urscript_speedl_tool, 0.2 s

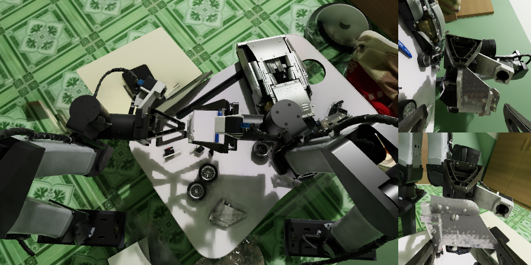R -21 585 174, -100 0 5, 5 -25 97, 70. L -53 575 160, 100 1 -6, 1 -100 -8, 93. Camera 728, -2 97 26, 100 2 0

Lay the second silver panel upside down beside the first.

speedl(in_tool([-0.002, 0.003, -0.001, 0.00, -0.01, 0.01]), a=5) # right
rq_move(74) # right
speedl(in_tool([0.002, 0.002, 0.026, 0.00, 0.00, 0.00]), a=5) # left
rq_move(0) # left
